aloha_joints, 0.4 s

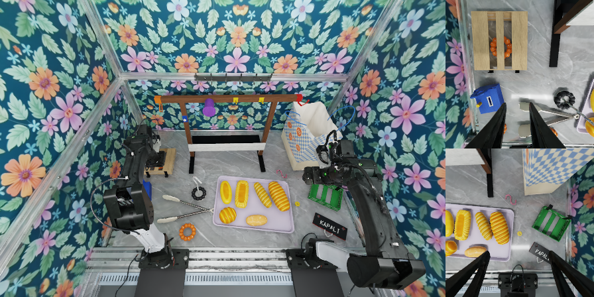R joints -3 67 77 -75 -2 -2, 251 -313 247, 41 0 -91, 0 -100 0, 93. L joints 12 95 87 -64 5 9, 361 370 174, 28 1 -96, 3 -100 0, 35. Camera -127 72 901, 63 -1 -78, 0 -100 1
[0.201, 1.656, 1.524, -1.116, 0.087, 0.150, 0.37, -0.057, 1.165, 1.345, -1.312, -0.035, -0.040, 1.00]

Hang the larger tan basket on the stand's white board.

[0.251, 1.939, 1.749, -1.103, 0.093, 0.209, 0.36, -0.057, 1.165, 1.345, -1.312, -0.035, -0.040, 1.00]
